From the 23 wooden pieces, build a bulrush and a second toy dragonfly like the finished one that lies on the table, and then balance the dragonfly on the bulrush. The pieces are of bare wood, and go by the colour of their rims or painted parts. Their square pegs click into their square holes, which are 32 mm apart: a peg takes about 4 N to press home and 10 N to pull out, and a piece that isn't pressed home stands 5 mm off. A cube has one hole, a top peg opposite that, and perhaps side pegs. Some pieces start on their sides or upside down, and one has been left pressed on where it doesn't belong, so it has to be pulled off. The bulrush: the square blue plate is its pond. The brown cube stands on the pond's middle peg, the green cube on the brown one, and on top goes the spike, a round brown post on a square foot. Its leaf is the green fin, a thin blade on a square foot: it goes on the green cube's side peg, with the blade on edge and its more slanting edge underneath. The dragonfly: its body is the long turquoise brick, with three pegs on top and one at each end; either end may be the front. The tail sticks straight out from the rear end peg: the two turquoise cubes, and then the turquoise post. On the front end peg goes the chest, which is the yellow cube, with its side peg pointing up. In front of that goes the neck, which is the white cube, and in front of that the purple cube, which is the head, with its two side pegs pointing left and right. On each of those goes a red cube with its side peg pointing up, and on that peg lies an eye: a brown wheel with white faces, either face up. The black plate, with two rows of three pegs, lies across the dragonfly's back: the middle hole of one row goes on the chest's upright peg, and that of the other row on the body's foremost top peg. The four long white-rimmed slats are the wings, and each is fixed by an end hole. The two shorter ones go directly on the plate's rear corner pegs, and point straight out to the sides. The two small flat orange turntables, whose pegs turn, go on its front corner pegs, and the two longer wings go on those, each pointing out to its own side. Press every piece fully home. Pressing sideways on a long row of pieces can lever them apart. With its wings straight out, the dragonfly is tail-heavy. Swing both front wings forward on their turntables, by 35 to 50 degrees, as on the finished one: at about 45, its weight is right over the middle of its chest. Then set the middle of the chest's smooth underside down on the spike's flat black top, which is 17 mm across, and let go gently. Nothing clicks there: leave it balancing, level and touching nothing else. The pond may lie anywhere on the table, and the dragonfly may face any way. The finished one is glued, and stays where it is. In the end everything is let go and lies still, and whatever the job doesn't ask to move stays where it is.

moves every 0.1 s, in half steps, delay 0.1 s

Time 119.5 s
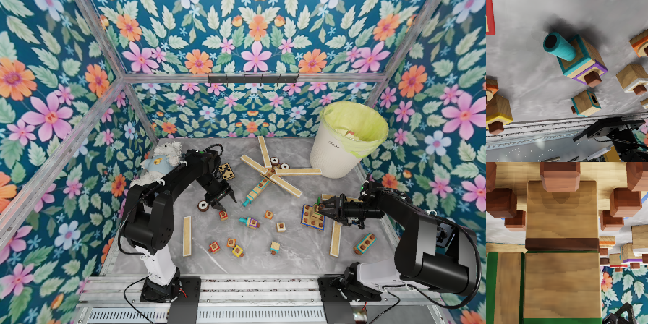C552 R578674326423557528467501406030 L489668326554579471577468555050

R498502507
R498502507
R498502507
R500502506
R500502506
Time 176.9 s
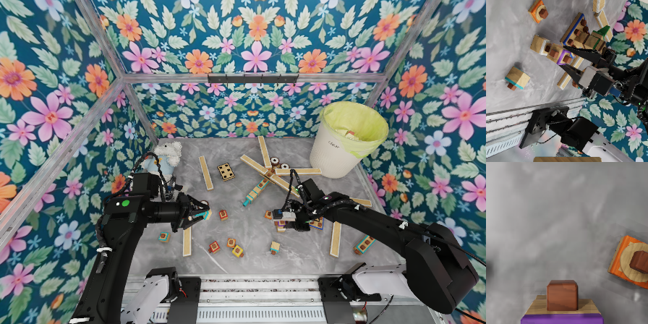C552 R542683314451587504494493600031 L472639308580555525543420542030

hold
R502504499
R503504497
R503504497
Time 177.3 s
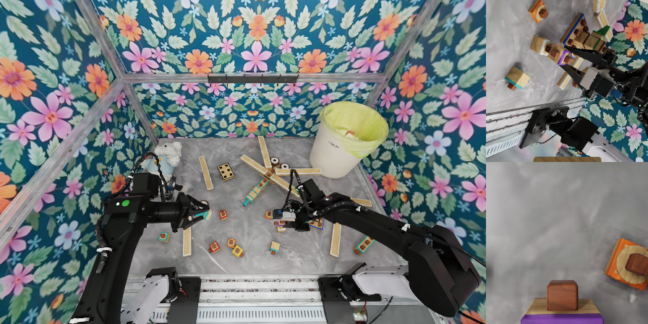C552 R541683314451587505495491599031 L472639308580555525543420542030

R501504497
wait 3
R497498499503500501490
R497496499505502502490
R497496499
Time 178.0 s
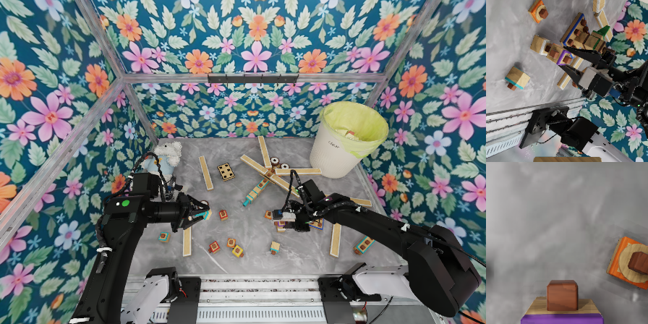C552 R542683314451587505495491599031 L472639308580555525543420542030

R498496501
R497498503
hold
hold
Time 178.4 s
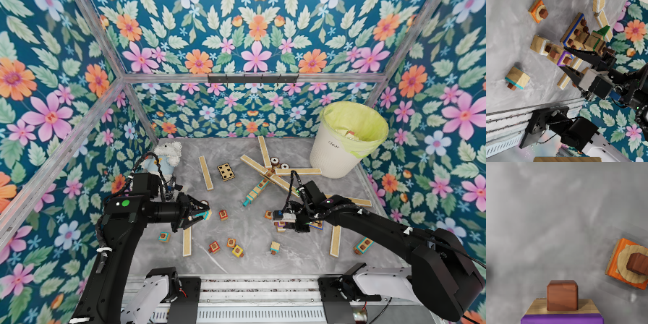C552 R541683314451587507495490599031 L472639308580555525543420542030

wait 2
R499498498
R497496499503502501490
R497496499
hold
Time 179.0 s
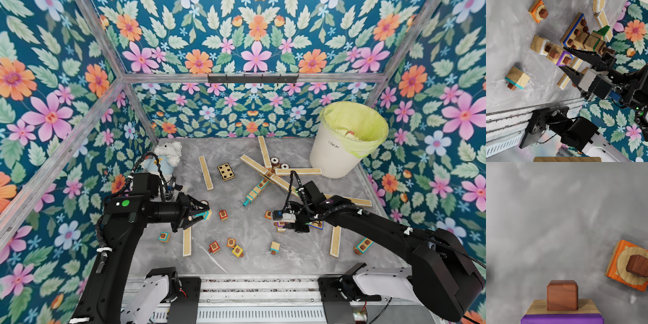C552 R541683314450587507496489599031 L472639308580555525543420542030

hold
hold
hold
hold
